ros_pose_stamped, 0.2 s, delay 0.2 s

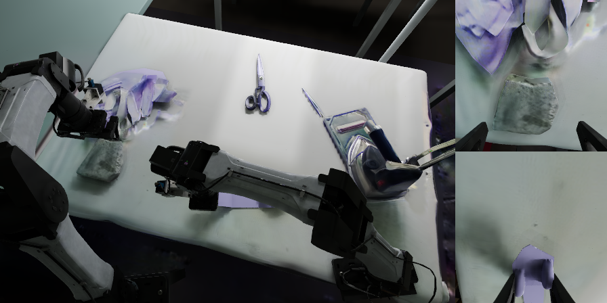R 218 94 48, -1 -1 -100, 99 -14 -1, 36. L 400 379 92, -1 0 -100, -16 -99 0, 94. Camera 68 54 701, 39 -3 -92, -9 -100 0
right_pose: {position: {x: 0.2178, y: 0.0942, z: 0.0478}, orientation: {x: 0.755, y: 0.655, z: -0.009, w: 0.001}}
right_gripper: {position: 0.0360}
left_pose: {position: {x: 0.4000, y: 0.3791, z: 0.0918}, orientation: {x: 0.997, y: -0.082, z: -0.005, w: 0.002}}
left_gripper: {position: 0.0941}

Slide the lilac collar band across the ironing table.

right_pose: {position: {x: 0.2235, y: 0.0893, z: 0.0989}, orientation: {x: 0.743, y: 0.650, z: 0.118, w: -0.110}}
right_gripper: {position: 0.0249}
left_pose: {position: {x: 0.3997, y: 0.3791, z: 0.0917}, orientation: {x: 0.997, y: -0.081, z: -0.006, w: 0.002}}
left_gripper: {position: 0.0942}
